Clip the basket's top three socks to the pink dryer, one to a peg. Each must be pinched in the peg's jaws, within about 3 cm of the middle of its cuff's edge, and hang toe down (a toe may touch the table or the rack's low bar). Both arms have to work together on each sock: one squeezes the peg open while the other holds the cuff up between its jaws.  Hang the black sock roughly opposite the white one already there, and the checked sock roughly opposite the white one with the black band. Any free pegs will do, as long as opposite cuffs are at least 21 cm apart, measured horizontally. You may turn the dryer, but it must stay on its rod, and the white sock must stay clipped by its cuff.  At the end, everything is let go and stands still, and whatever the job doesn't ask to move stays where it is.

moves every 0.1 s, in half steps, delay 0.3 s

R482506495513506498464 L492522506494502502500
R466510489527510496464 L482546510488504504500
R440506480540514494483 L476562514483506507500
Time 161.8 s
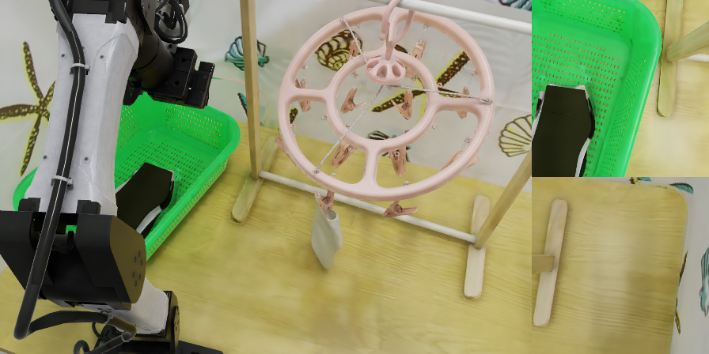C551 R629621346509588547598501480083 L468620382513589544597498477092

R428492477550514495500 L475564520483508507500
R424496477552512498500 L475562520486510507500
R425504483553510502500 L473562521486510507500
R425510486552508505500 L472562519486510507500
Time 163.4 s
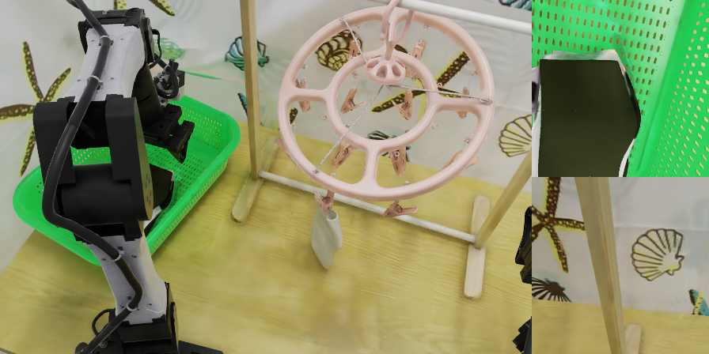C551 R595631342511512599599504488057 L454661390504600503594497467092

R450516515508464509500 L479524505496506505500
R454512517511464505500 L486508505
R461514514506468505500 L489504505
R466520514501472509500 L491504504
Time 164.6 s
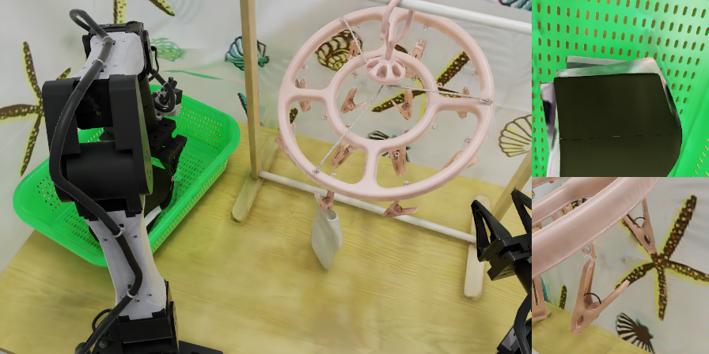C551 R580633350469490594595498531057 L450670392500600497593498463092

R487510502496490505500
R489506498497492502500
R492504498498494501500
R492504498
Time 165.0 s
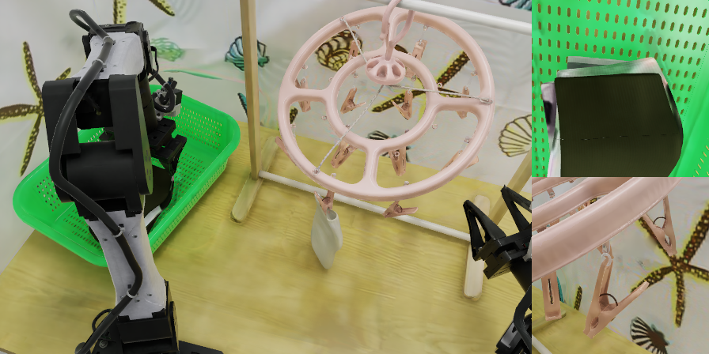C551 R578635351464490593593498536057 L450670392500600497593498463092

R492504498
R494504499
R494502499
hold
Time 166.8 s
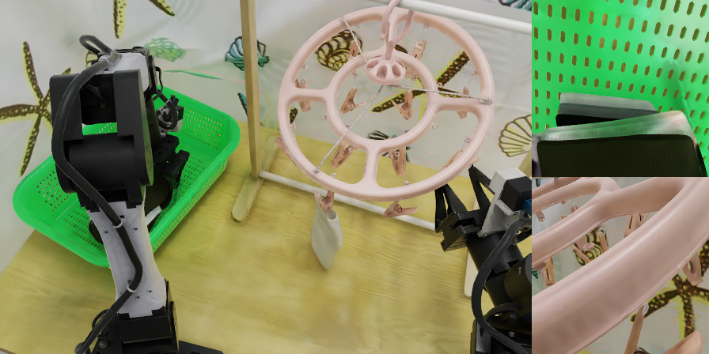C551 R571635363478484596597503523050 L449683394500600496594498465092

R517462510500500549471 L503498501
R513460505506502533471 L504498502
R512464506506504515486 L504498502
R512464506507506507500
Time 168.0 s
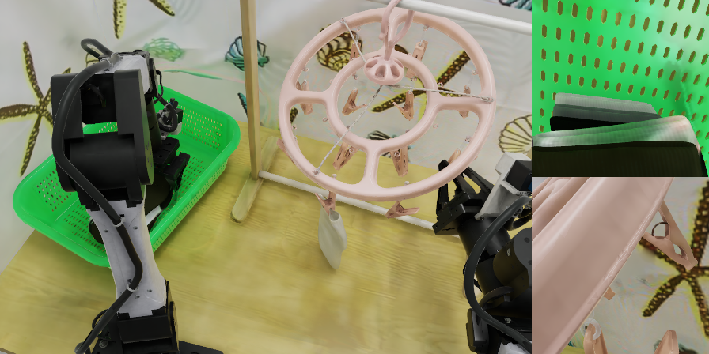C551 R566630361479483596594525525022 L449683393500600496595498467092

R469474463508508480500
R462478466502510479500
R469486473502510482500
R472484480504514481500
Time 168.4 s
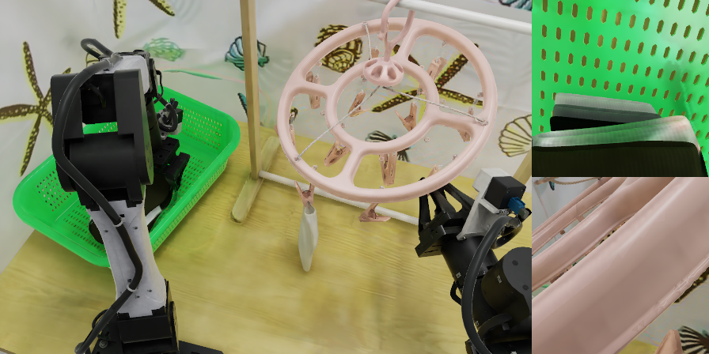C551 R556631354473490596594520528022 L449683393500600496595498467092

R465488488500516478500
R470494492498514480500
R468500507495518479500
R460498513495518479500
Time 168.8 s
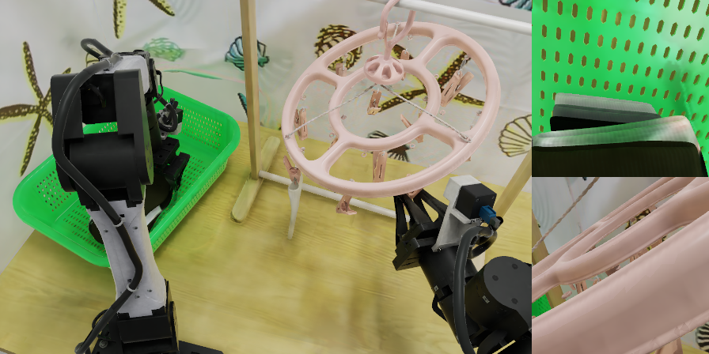C551 R545629348468492595594513532022 L449683393500600496595498467092

R465496512496512481500
R473500517498512482500
R474492518500510486500
R477490513499506488522
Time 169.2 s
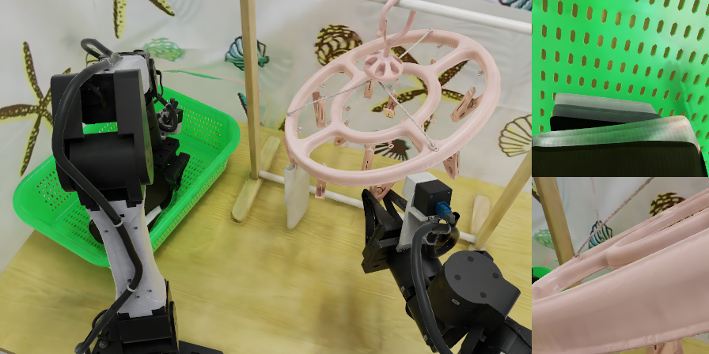C551 R536630349471499596596505529022 L449683393500600496595498467092

R490494507502504492522
R502492503504504495511
R501492502
R500496500
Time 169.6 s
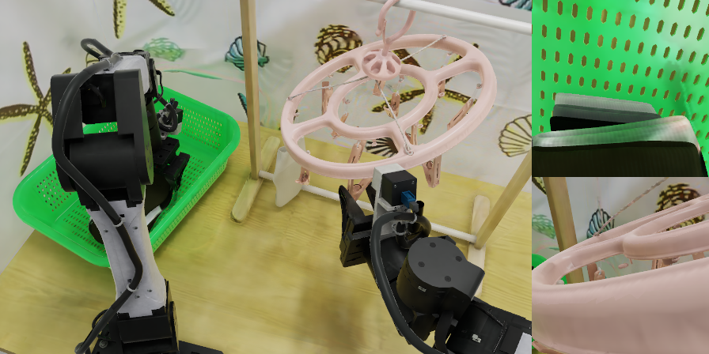C551 R533630351473502596596502527043 L449683393500600496595498467092

R500494500
R507498471
R515502444
R518506449
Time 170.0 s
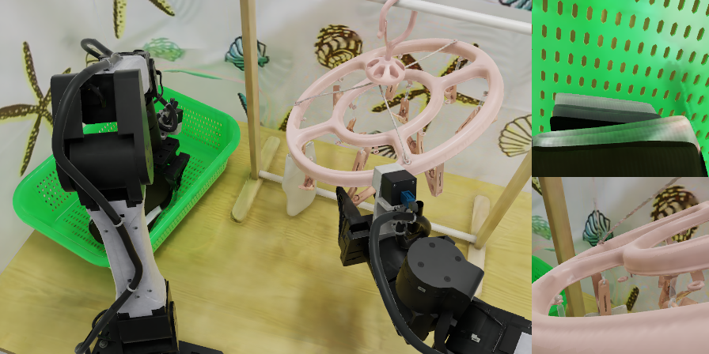C551 R533630351474501597597500526043 L449683393500600496595498467092

R539508451497504499500
R549526447493502493500
R544514455
R558498467493500505500
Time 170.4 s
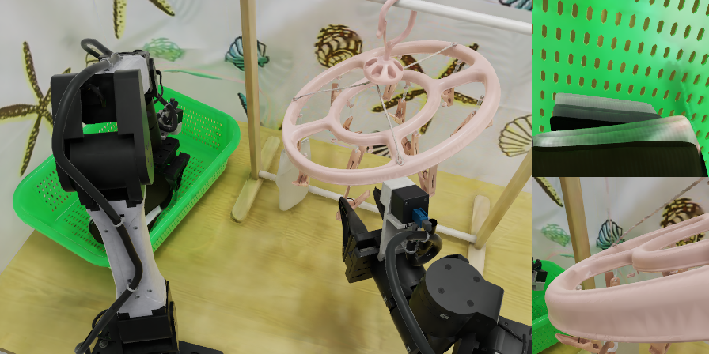C551 R535628341470502595595498530043 L449683393500600496595498467092

R571500473488496501500
R574478471490492510500
R568466489501508519500
R563476510509524516500
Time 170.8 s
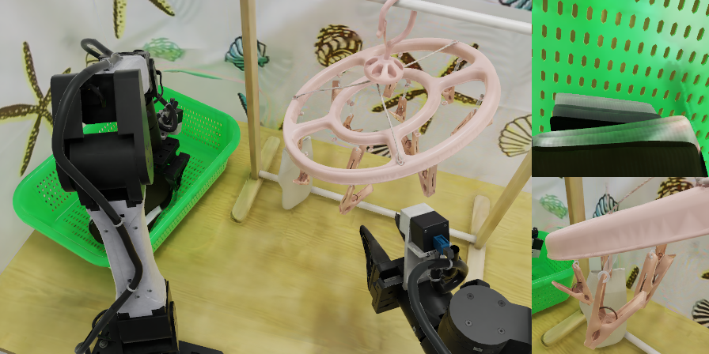C551 R545630334469508595594492532043 L449683393500600496595498467092

R572488523508540509500
R585494531507548503500
R560506524502534496500
R542506532504528495500
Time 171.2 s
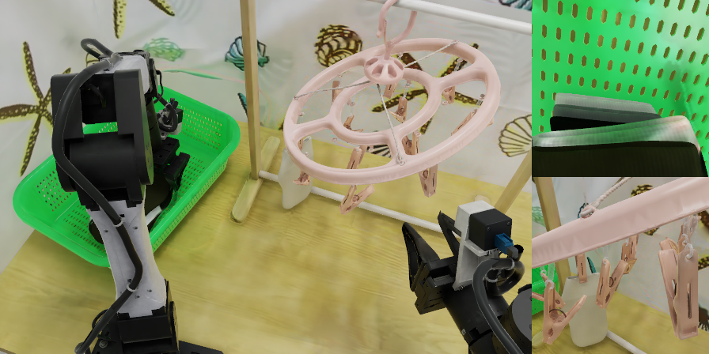C551 R557623335481501598598502519043 L449683393500600496595498467092

R522504538504522495500
R515514546500522490500
R499532547494514485500
R495534542495512486500
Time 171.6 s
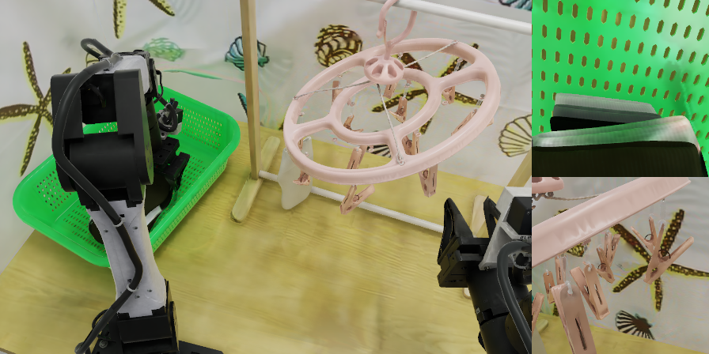C551 R568618340505495600600506495043 L449683394500600496595498467092

R495532535495508489500
R497536531492508488500
R499534527493508490500
R498534526494506492500
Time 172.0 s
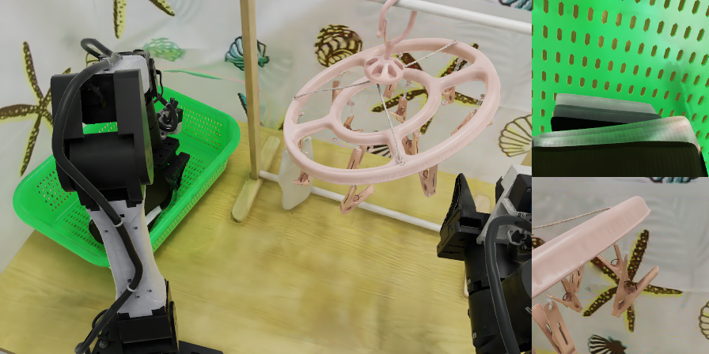C551 R569617345514493599599504486043 L449683394500600496595498467092

R500536524493506490500
R503534525493508490500
R500534522493506490500
R499536516492504491500
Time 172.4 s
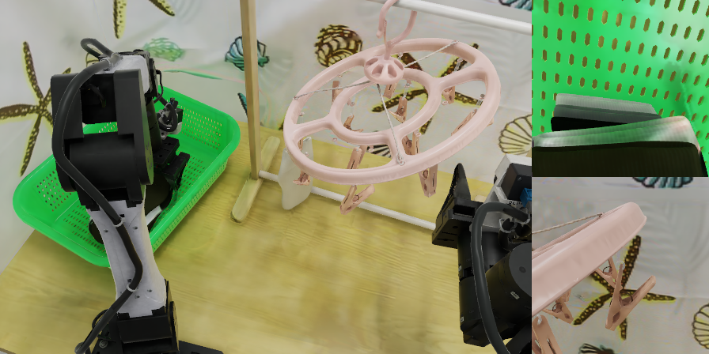C551 R570616348519491598598504481043 L449683394500600496595498467092

R498538511492502491500
R501536509493502493500
R498536508491500494500
R500536507491500494500
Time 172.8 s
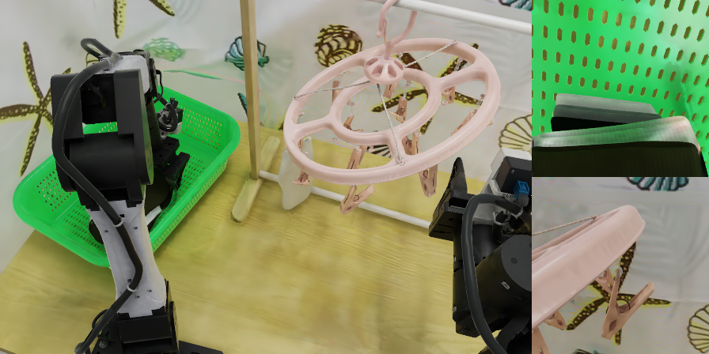C551 R570616349520491597598503480043 L449683394500600496595498467092

R499526506495500496500
R496518505
R497508502
hold
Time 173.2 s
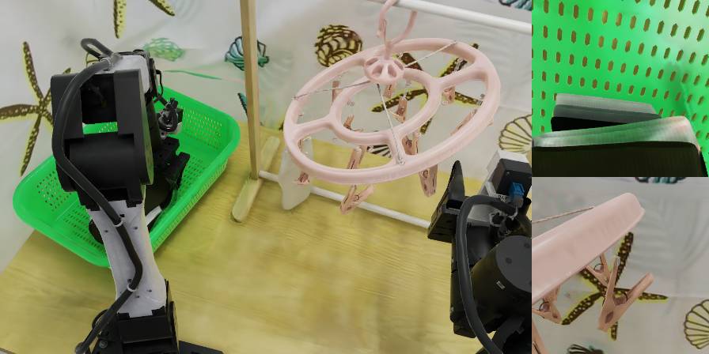C551 R570620350521493597598500479043 L449683394500600496595498467092

hold
hold
hold
hold
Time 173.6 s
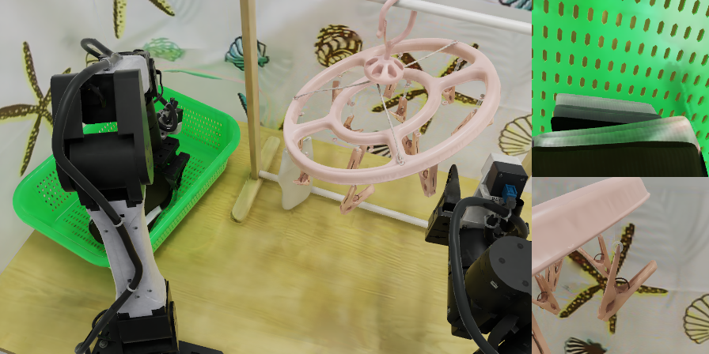C551 R570621350521493598598499479043 L449683394500600496595498467092

hold
R511492519506496505513 L500500500500500500475
R519486538513492508513 L500500500500500500475
R516484552517484510506 L499500498500500500488
R502490559516474509500 L499500498500500500489
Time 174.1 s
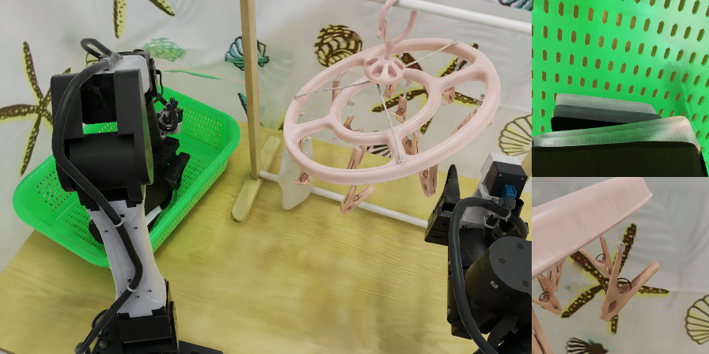C551 R573619351523490597597502477052 L449683394500600496595498467079

R493492561514470510500 L499500498500500500489
R485496556508470509500 L499500498500500500490
R481502540505476507500
R481500532501482504500
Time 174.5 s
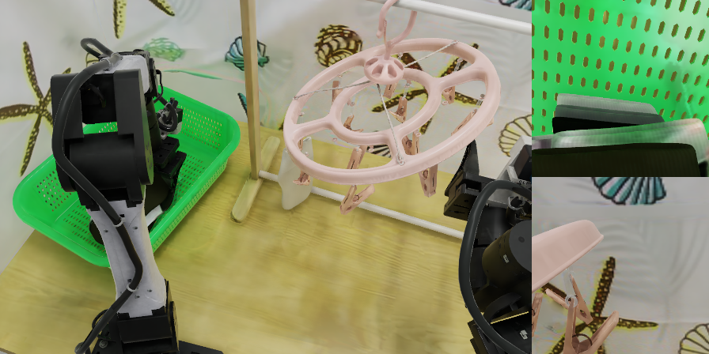C551 R578616360521480596598509480055 L449683394500600496595498467078

R488492528501488504500
R495490528501492504500
R497480517505496504500
R497468514507496503500
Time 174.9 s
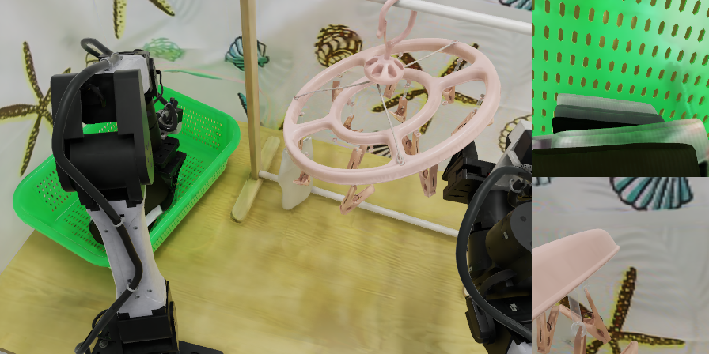C551 R577618365514481597599510488055 L449683394500600496595498467078

R499464513507498503500
R500462517507498503500
R501460516509498503500
R501460516509500503500
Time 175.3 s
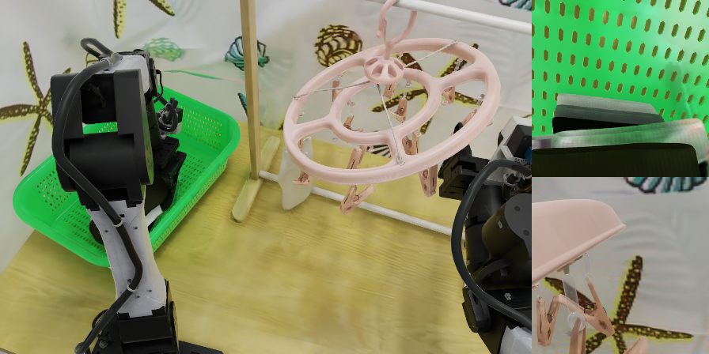C551 R577620369512484598599509489055 L449683394500600496595498467078

R501462512508500504500
R500462507511496519500
R499460503514494534500
R500462500513494530500
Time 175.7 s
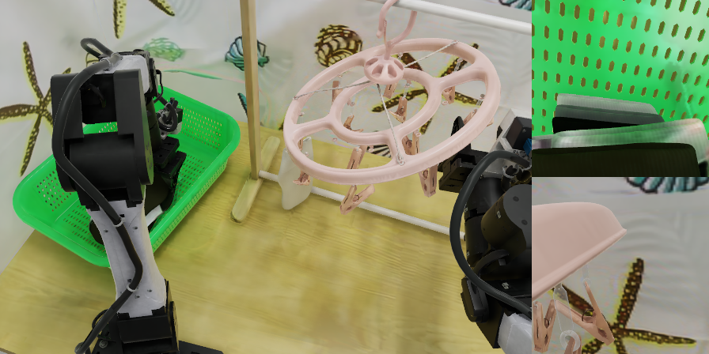C551 R577619371512484598599510489055 L449683394500600496595498467078

R500462500510496522500
R500462500511498512500
R500462500510498508500
R500464500509500506500
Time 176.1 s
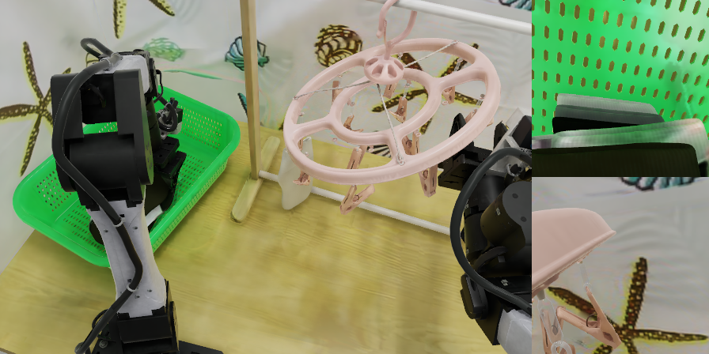C551 R577619371512483598597522492055 L449683394500600496595498467078

R500464500508500504500
R500472500507500503500
R500484500
R500496500
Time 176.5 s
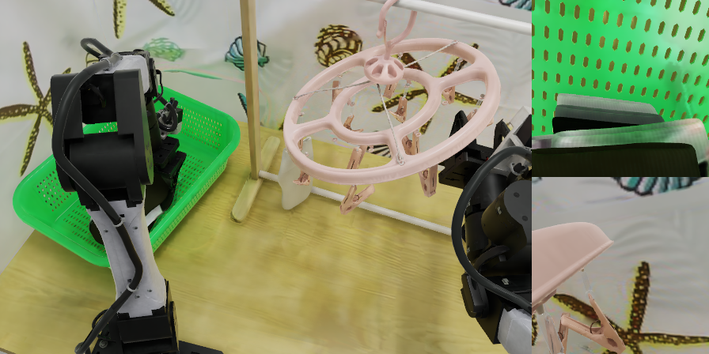C551 R577616371512481597597524493055 L449683394500600496595498467078

hold
hold
hold
L502480499
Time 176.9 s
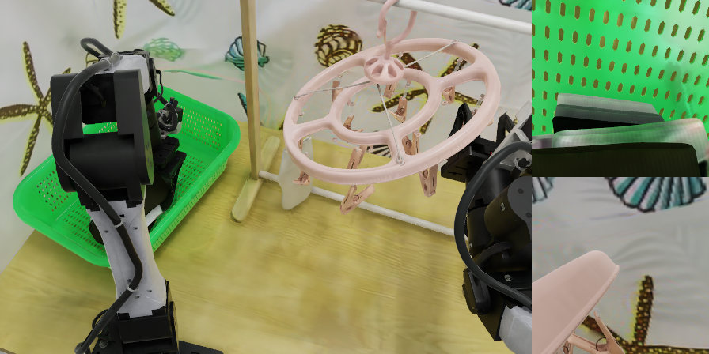C551 R577614371512479597597525493055 L449683394500600496595498467078

L502458499
L501458504
L497466517506500501490
L497480517
L498488511
L500488510
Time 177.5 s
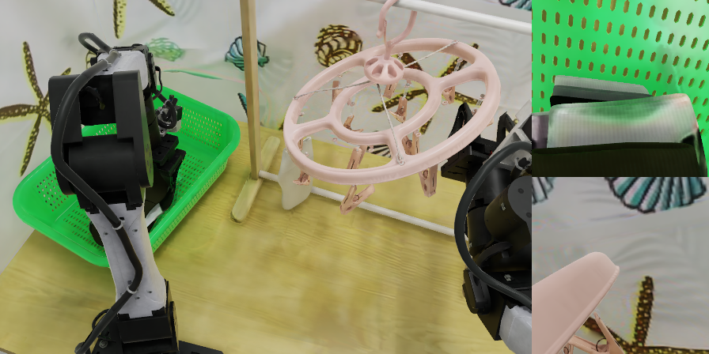C551 R577614371512479597597525493055 L449679393500600496595498467078

L500488510
L498492508
L499498506
hold
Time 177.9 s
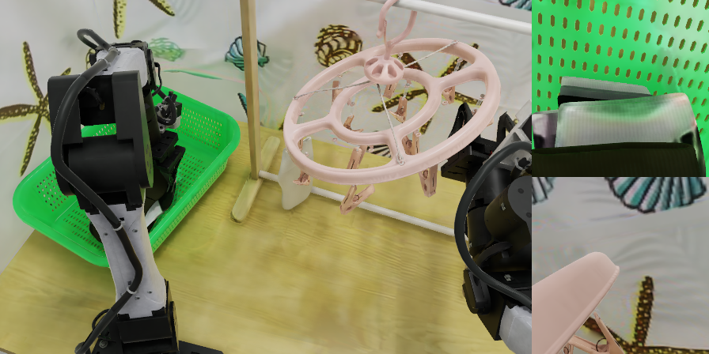C551 R577614371512479597597525493055 L449678394500600497595499467078

hold
hold
L500504500
hold
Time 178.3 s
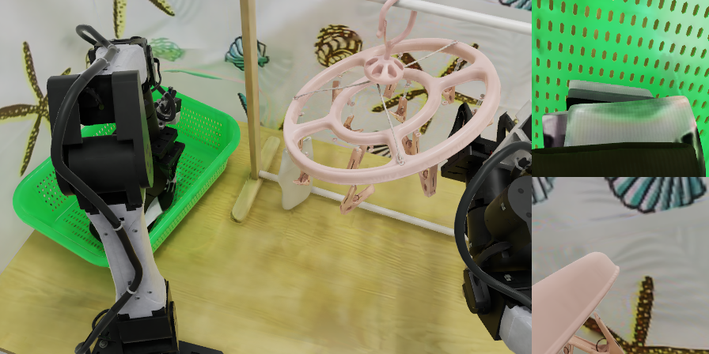C551 R577614371512479597597525493055 L449677394500600497595499467078

L500504500
L501504497
L501504497
L501504497
L501504497
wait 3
R500500500500500500460 L495474489508494494504
R500500500500500500460 L491446480516486489500
R500500500500500500475 L489428476523484487500
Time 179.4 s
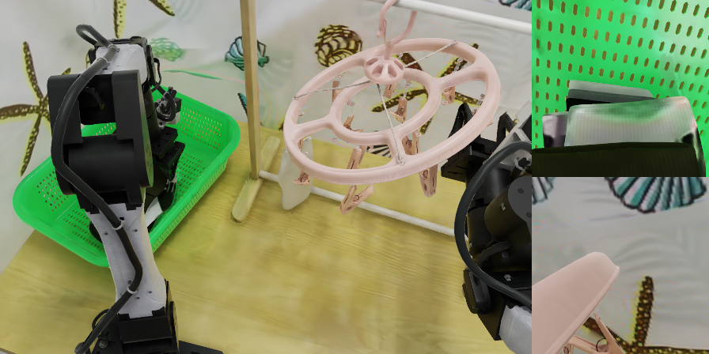C551 R577614371512479597597525493045 L449677394500600497595499467078

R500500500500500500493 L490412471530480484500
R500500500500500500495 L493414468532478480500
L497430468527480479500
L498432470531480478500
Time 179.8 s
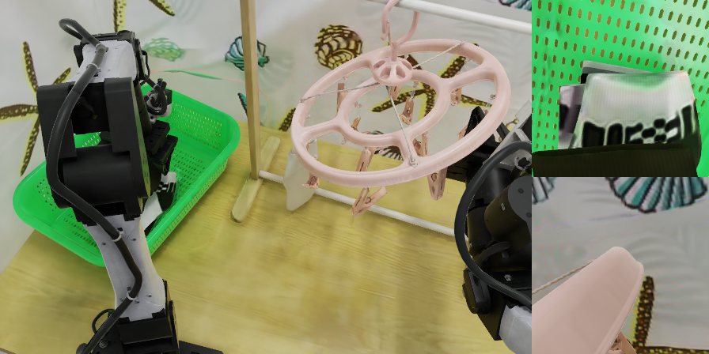C551 R577614371512479597597525493013 L446666392504600509597498474072

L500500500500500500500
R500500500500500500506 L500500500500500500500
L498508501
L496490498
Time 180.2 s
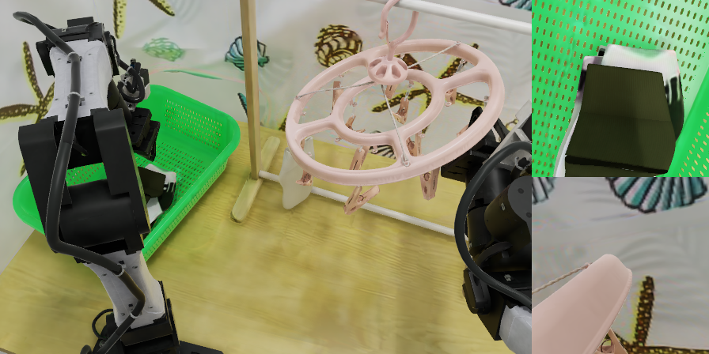C551 R577614371512479597597525493013 L444658388508598520598496481072

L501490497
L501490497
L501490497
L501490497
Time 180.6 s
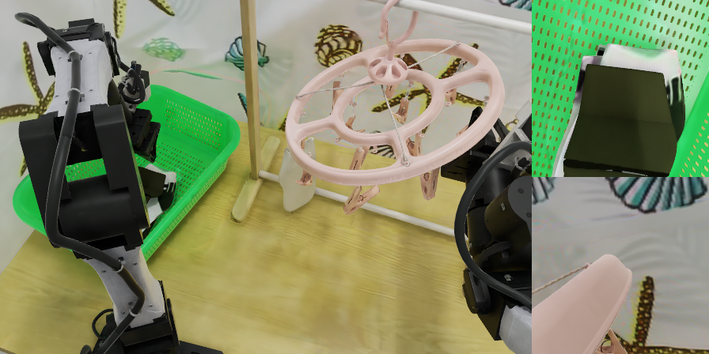C551 R577614371512479597597525493013 L445660389508598516598495480072

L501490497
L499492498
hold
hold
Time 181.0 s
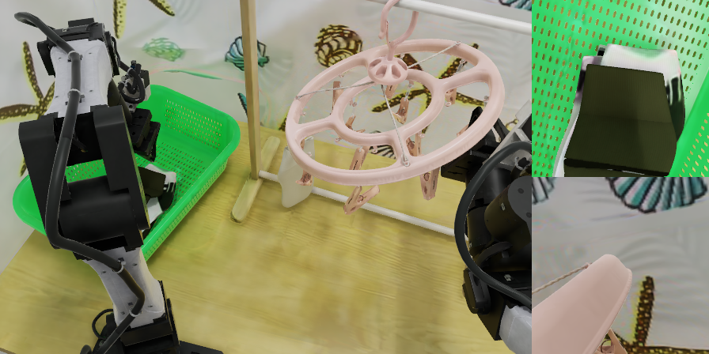C551 R577614371512479597597525493013 L445659389508598518598496480072

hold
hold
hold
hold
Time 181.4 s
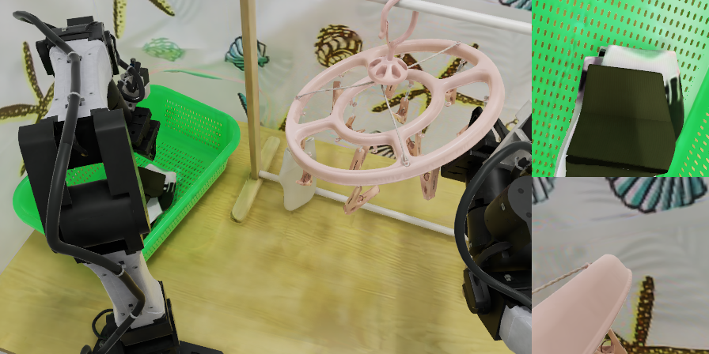C551 R577614371512479597597525493013 L445659389508598518598496480072

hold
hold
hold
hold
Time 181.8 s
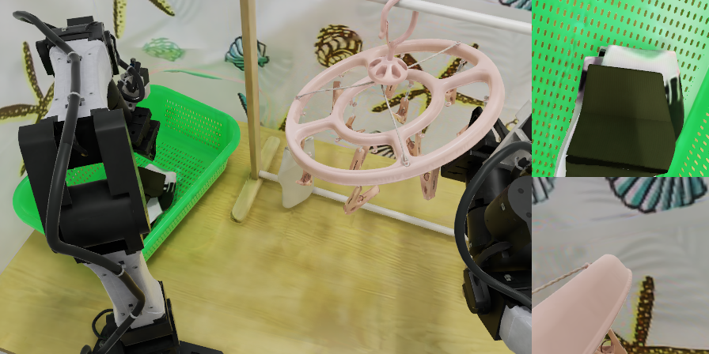C551 R577614371512479597597525493013 L445659389508598518598496480072

hold
hold
hold
hold
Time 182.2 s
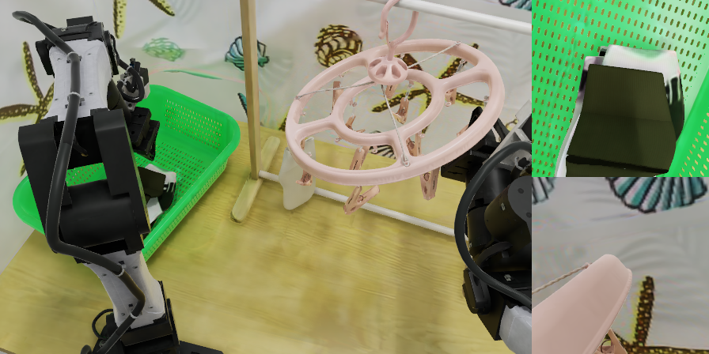C551 R577614371512479597597525493013 L444659389508598518598496480072

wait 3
L505522504492504503519
L509544506486510507519
L511562509480514509510
L512574511475516513500
L510572510476518514500
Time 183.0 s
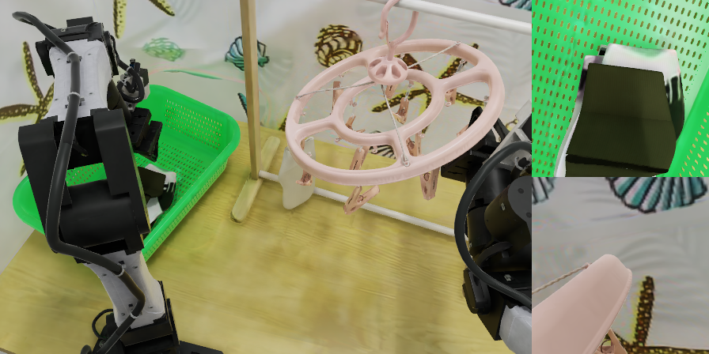C551 R577614371512479597597525493013 L445661389507599515598496479090

L510564510479518515500
L506550508482516512500
L502542506488512511500
L500538507491510508500
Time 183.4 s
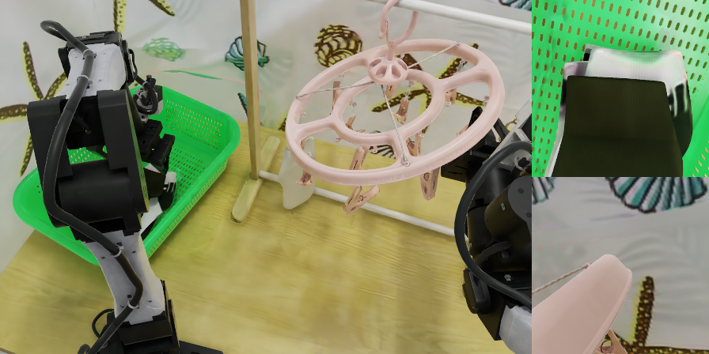C551 R577614371512479597597525493013 L447671390504600503596497473091

L503536505495510506500
L504530502493510505500
L506528501493508505500
L503528505495508503500
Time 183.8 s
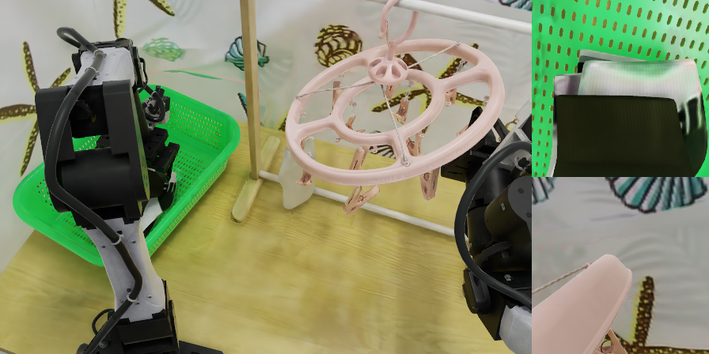C551 R577614371512479597597525493013 L447675391502600501596498472091

L504530502495508503500
L506532501495508503500
L506528501495508503500
L504522502495508503500
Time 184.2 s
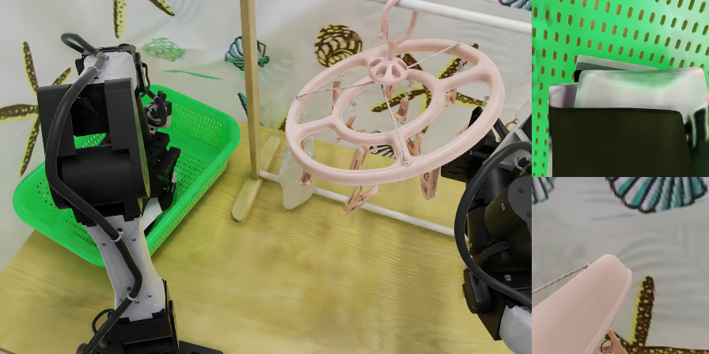C551 R577614371512479597597525493013 L447678391502600500596498471091

L504516502495508503500
L504514502496506505500
L504514502498506504500
L504514502497506502476
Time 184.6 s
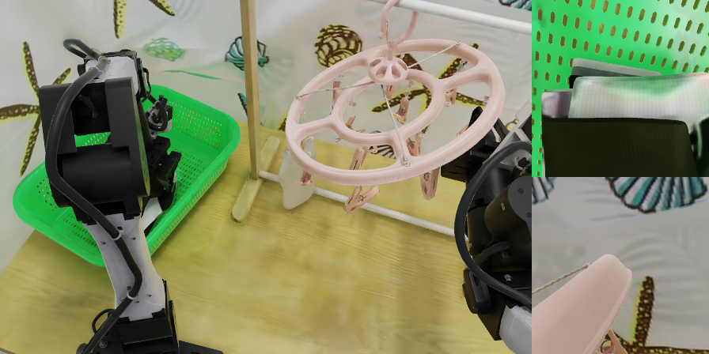C551 R577614371512479597597525493013 L447679390502600500596498471091

L503510501497506502476
L501506502497504502489
hold
hold
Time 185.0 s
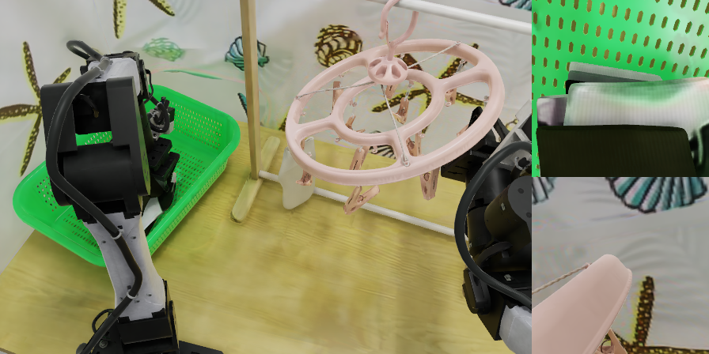C551 R577614371512479597597525493013 L447681391501600498595499469068

hold
hold
hold
hold
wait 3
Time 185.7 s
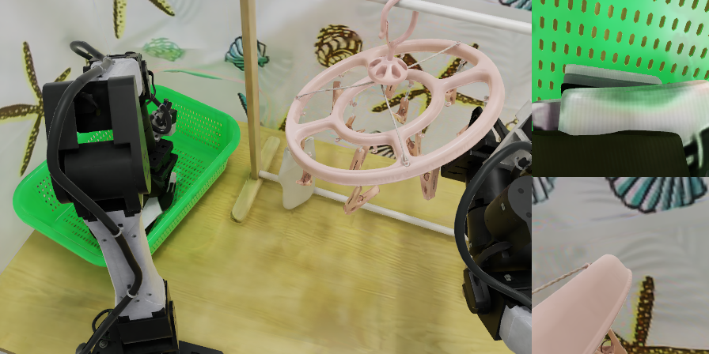C551 R577614371512479597597525493013 L447681391500600498595499468068

hold
hold
L501490502
L501484502
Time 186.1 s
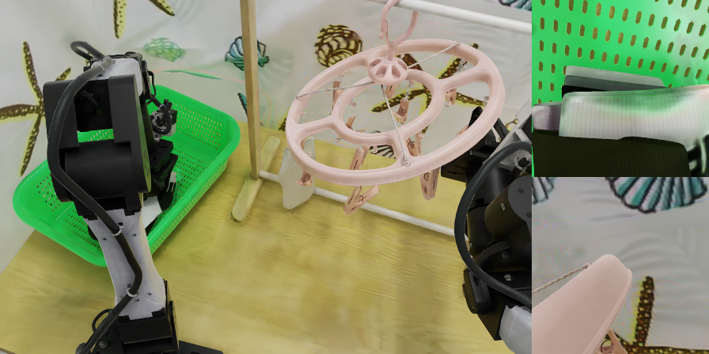C551 R577614371512479597597525493013 L447681391500600497595499468068

L501484504503500501524
L501486504504500499524
L501488504504500499512
L501488504
L501488504
